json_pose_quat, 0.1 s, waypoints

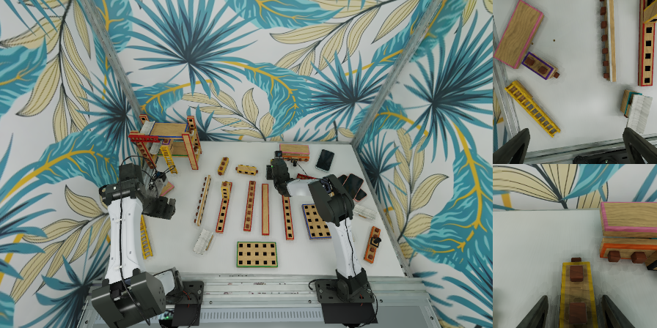R 561 -100 27, 87 3 -49, 2 -100 -2, 54. L 234 358 200, 31 -5 -95, -17 -98 0, 93. Camera -114 65 896, 62 -2 -78, -1 -100 2
{"right": {"position": [0.561, -0.100, 0.027], "rotation": [0.016, -0.862, -0.003, -0.506], "gripper": 0.054}, "left": {"position": [0.234, 0.358, 0.200], "rotation": [0.013, 0.984, -0.086, 0.158], "gripper": 0.093}}

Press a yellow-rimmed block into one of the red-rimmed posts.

{"right": {"position": [0.558, -0.101, 0.022], "rotation": [0.009, -0.867, -0.018, -0.497], "gripper": 0.014}, "left": {"position": [0.233, 0.358, 0.200], "rotation": [0.015, 0.984, -0.089, 0.154]}}
